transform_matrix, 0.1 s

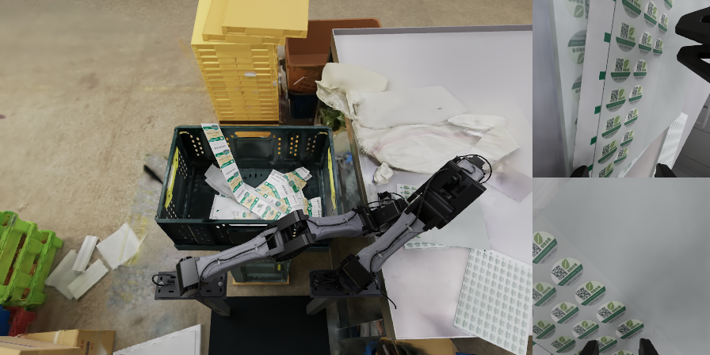R 259 -552 39, 3 -1 -100, -75 -66 -2, 28. L 179 -468 35, 9 -80 -59, 7 -59 81, 45. Camera -158 1 1008, 48 0 -88, -1 -100 -1
right matrix: 0.658 -0.752 0.035 0.259 -0.753 -0.658 -0.011 -0.552 0.031 -0.019 -0.999 0.039; gripper: 0.028
left matrix: 0.993 0.071 0.095 0.179 0.118 -0.589 -0.800 -0.468 -0.001 0.805 -0.593 0.035; gripper: 0.045

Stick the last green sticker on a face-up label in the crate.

right matrix: 0.655 -0.755 0.027 0.256 -0.754 -0.656 -0.032 -0.557 0.042 0.001 -0.999 0.040
left matrix: 0.993 0.069 0.097 0.172 0.118 -0.561 -0.820 -0.476 -0.002 0.825 -0.565 0.024
